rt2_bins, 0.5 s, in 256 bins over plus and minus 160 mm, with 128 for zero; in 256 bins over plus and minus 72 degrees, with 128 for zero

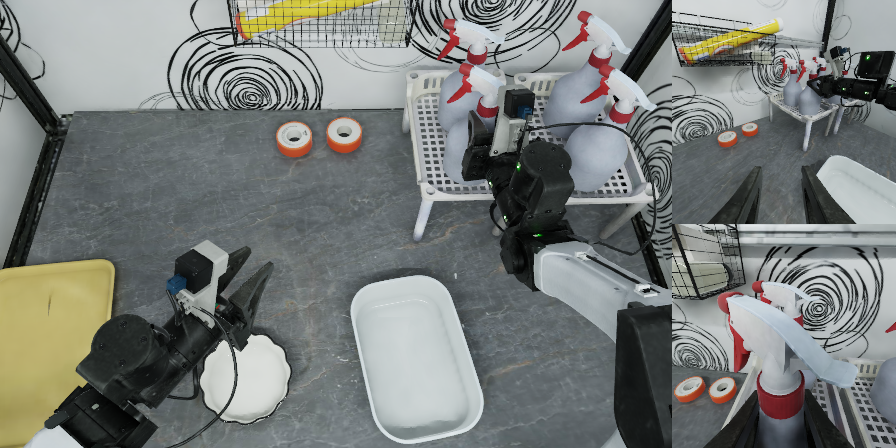R 532 -232 243, 99 14 -8, 14 -99 -1, 34. L 284 94 265, 80 -59 -4, -59 -80 4, 34. Camera 6 1 845, 50 -1 -87, -2 -100 0

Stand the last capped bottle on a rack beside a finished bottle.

0 128 128 129 128 128 128 0 128 128 128 128 128 128 159
